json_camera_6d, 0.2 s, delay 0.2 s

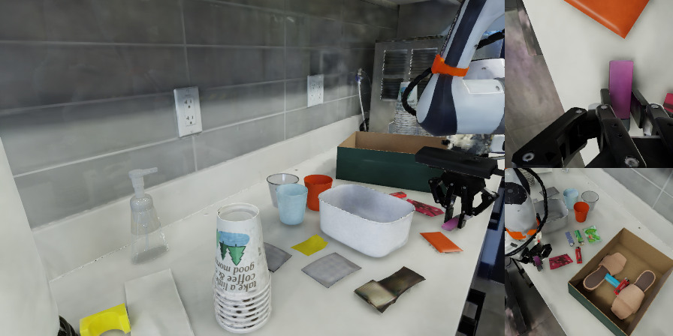R 463 119 706, 5 95 32, -55 -24 80, 21. Camera 373, -4 -95 -32
{"arm": {"position": [0.463, 0.119, 0.706], "rotation": [-0.833, 0.211, -0.512, -0.552, -0.241, 0.798], "gripper": 0.021}}

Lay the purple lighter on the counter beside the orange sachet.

{"arm": {"position": [0.462, 0.119, 0.704], "rotation": [-0.833, 0.205, -0.513, -0.552, -0.246, 0.797], "gripper": 0.036}}
